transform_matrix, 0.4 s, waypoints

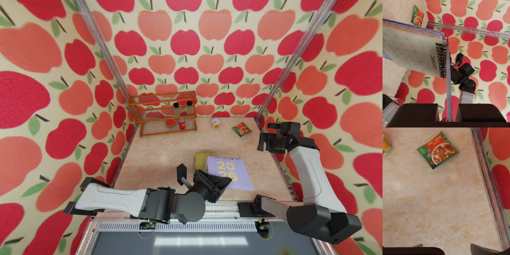R 267 -372 200, 55 -9 -83, -17 -98 0, 74. L 56 -70 370, 65 -73 -20, 24 -5 97, 1. Camera -58 62 799, 65 0 -76, -1 -100 -1
right matrix: 0.819 -0.173 0.547 0.267 -0.145 -0.985 -0.093 -0.372 0.555 -0.003 -0.832 0.200; gripper: 0.074
left matrix: 0.718 0.240 0.654 0.056 0.682 -0.054 -0.729 -0.070 -0.139 0.969 -0.203 0.370; gripper: 0.001

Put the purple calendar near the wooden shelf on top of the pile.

right matrix: 0.819 -0.173 0.547 0.267 -0.145 -0.985 -0.094 -0.372 0.555 -0.002 -0.832 0.200
left matrix: 0.719 0.232 0.655 0.057 0.678 -0.022 -0.735 -0.067 -0.156 0.972 -0.173 0.379; gripper: 0.000
